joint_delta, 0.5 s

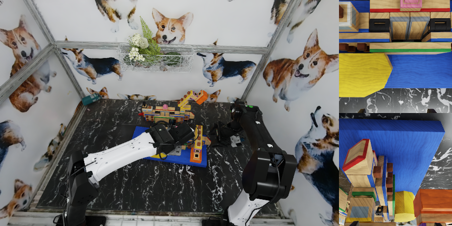R joints -8 103 91 -77 -31 89, 339 -260 162, 6 50 -86, -99 10 -1, 64. L joints -58 118 113 -66 -23 -48, 294 -58 176, 48 -6 -87, -11 -99 1, 53. Camera -49 -51 803, 65 0 -76, 2 -100 2

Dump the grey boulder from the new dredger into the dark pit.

done
